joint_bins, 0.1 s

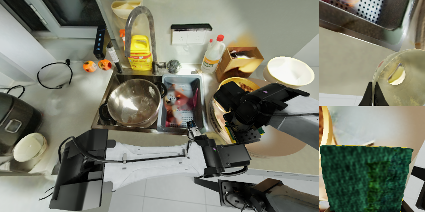R joints 30 81 59 -73 21 103, 213 -258 116, 11 -35 -93, -96 -29 0, 68. L joints -78 122 93 -47 -17 -96, 146 -128 51, 33 -16 -93, 30 -92 26, 5. Camera 47 3 578, 48 9 -87, 10 -99 -5

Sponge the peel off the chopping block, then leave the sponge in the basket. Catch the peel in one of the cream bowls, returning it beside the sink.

131 131 138 120 128 130 149 129 117 115 130 128 128 0
